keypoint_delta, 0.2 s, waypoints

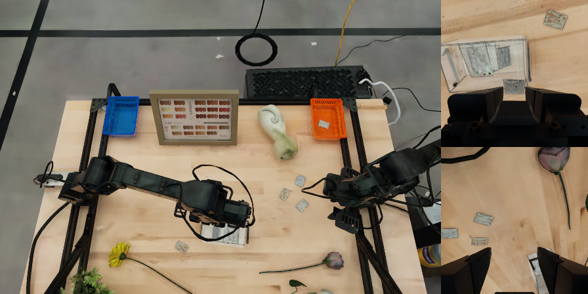R 300 882 201, -31 94 -15, -31 -24 -92, 49. L -45 931 188, 1 100 6, -98 0 20, 27. Camera 1047, -1 91 40, 100 1 0

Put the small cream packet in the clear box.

R500500500499499496501501504 L512504493522499488470500500
